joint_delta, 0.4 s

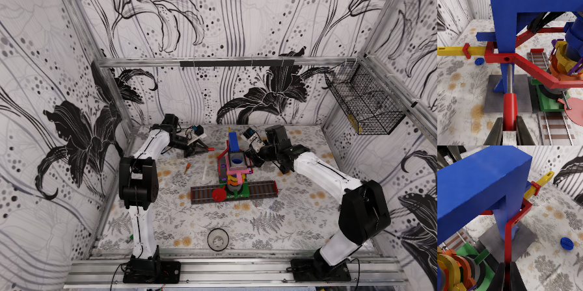R joints 25 96 74 -21 -18 -17, 403 -63 201, 50 57 -65, 75 -66 1, 7. L joints -4 121 103 -53 62 68, 440 115 188, 7 -87 -48, -100 -7 -1, 14. Camera -129 58 897, 64 0 -77, -1 -100 -1

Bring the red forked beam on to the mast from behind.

R500500500500500500493 L494497495531495477486
